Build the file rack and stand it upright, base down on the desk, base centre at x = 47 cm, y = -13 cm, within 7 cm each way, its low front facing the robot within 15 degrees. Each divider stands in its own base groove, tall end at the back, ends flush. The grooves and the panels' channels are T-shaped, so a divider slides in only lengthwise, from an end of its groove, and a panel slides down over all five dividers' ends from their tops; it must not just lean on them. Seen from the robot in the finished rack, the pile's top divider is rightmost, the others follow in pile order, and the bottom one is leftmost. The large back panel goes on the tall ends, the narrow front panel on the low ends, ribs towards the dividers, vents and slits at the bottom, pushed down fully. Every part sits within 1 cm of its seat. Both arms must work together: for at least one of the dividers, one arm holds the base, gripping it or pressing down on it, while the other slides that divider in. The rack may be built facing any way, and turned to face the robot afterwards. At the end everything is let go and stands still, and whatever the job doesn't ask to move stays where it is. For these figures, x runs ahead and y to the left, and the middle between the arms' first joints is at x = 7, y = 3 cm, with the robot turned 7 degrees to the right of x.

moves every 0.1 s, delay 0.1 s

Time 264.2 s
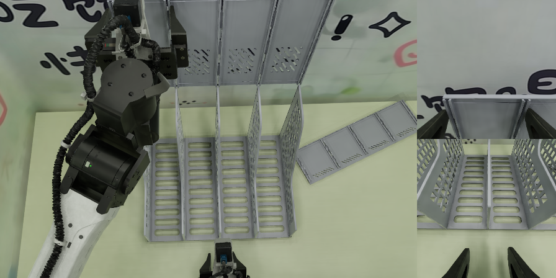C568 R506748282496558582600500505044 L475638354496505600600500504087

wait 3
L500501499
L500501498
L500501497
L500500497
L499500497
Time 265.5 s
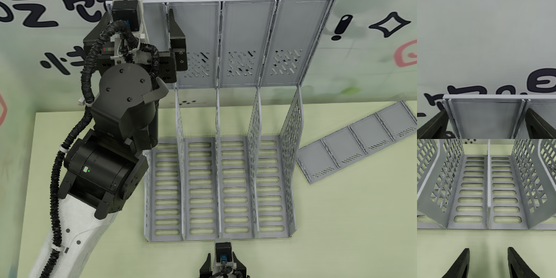C568 R506748282496558582600500505044 L474638352496505600600500504087

L500502498
L500502498
L500502499
L501502500
L501502500
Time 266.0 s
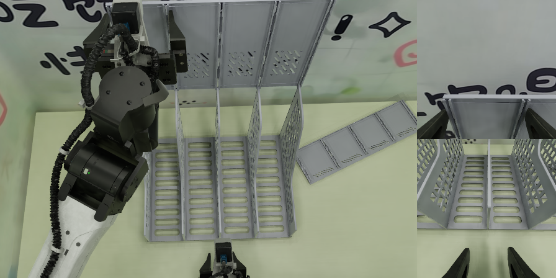C568 R506748282496558582600500505044 L474638351496505600600500504087

L501502500
L501502500
L500502500
L500502500
L500502500
L500502500
L500502500
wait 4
L500504500499500500507
L500507500498500500500
L500508501
L499508501498500500500
L499509501497500499500
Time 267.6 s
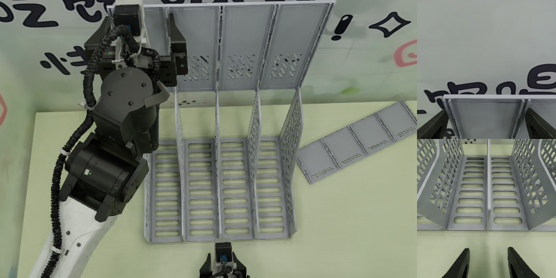C568 R506748282496558582600500505044 L474640351496506600600500504087

L499508501
L499508500
L499511501
L499509501
L499507502499500498500
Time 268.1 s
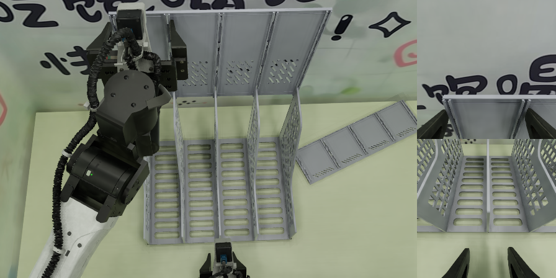C568 R506748282496558582600500505044 L474643351496509599600501504087

L499506502
L499506502
L499507502
L499508503499500498500
L499507503
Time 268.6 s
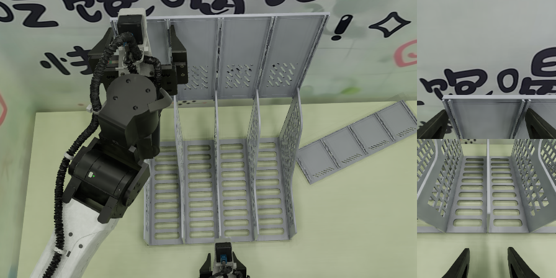C568 R506748282496558582600500505044 L474646351496510599600501504087

L499504502
L499504502
L500503503
L500503503
L500502503
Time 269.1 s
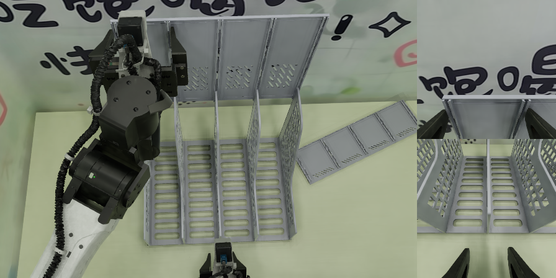C568 R506748282496558582600500505044 L474647351495510599600501504087

L500502503
L500502503
L500502503
L501502502
L501502502
L501502502
L501502502
L501502502
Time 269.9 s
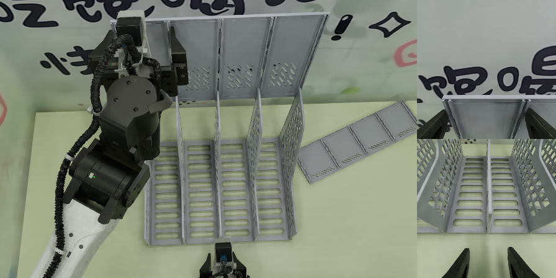C568 R506748282496558582600500505044 L474647351496510599600499505087

L501502502
L501502502
L501502502
L501502502
L501502502
L501502502
L501502502
L501502502
L501502502
L501502501
L500501501
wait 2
L499509499499500500500
L499517496497500500500
L498524495495501500500
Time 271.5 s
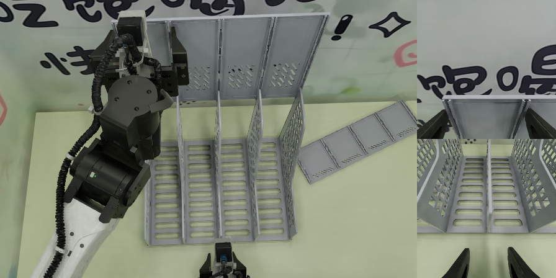C568 R506748282496558582600500505044 L475648351496510599600499504087

L497528491494501500500
L496532490492501500500
L496532490492501500500
L496527491493500500500
L495523490494500500500
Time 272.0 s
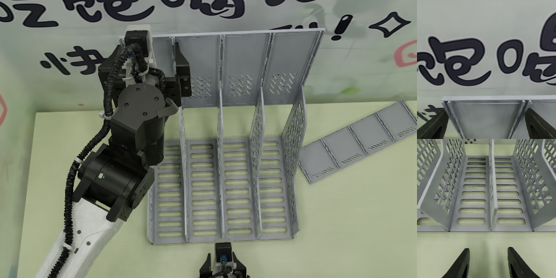C568 R506748282496558582600500505044 L475660352497518598600499504087

L494520489495500499500
L493518489495500499500
L493516489496500499500
L493513489496500498500
L492513489497499498500
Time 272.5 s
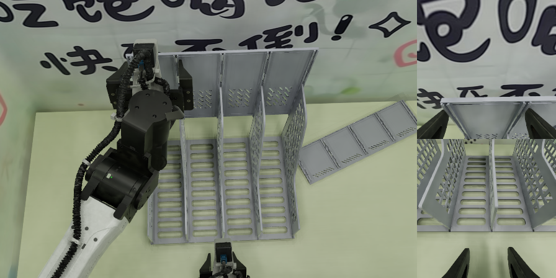C568 R506748282496558582600500505044 L476673351497527596600500503087

L493513489497499498500
L492513489497499498500
L492511490497500498500
L493510490497500498500
L493511490497500498500
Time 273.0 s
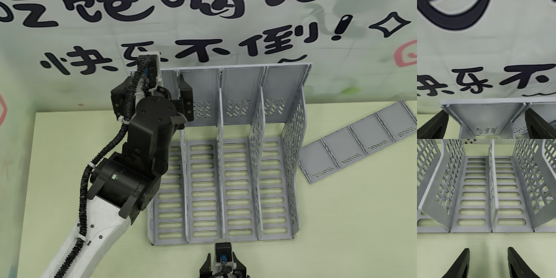C568 R506748282496558582600500505044 L475684351497535594600500503087

L494512490496500498500
L494514491496500498500
L494514491495500498500
L494518492494500499500
L495518492494500499500
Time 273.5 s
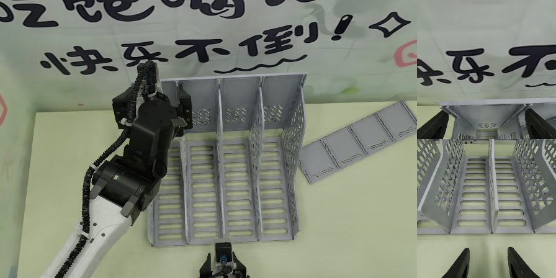C568 R506748282496558582600500505044 L475692350497541591600499503087

L496519493494500500500
L496519493494500500500
L497514494495500500500
L497514494495500500500
L497514495495500500500
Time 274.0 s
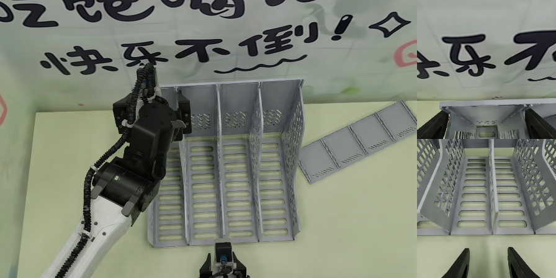C568 R506748282496558582600500505044 L474696349498544590600498503087

L497517495495500500500
L497518495495500501500
L498519495495500501500
L498516496496500501500
L498513497497500501500
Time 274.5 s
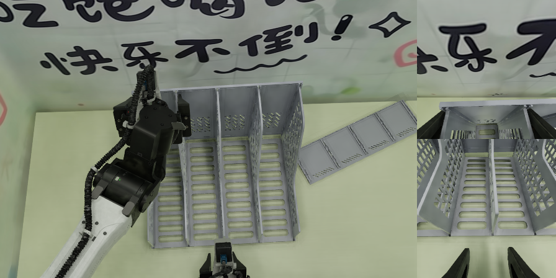C568 R506748282496558582600500505044 L474699348498546589600498504087

L498511497
L498511497
L498511497
L498511497
L498510497497500501500
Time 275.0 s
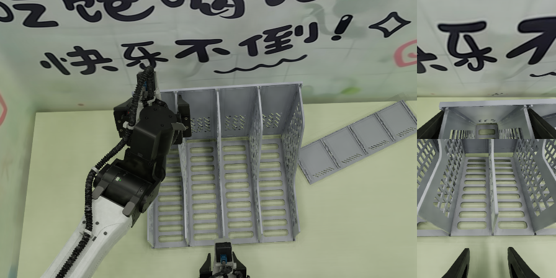C568 R506748282496558582600500505044 L474700348498546589600498504087

L498510496497500501500
L498510496497500501500
L498509496496500501500
L498509496496500502500
L498509496496500502500
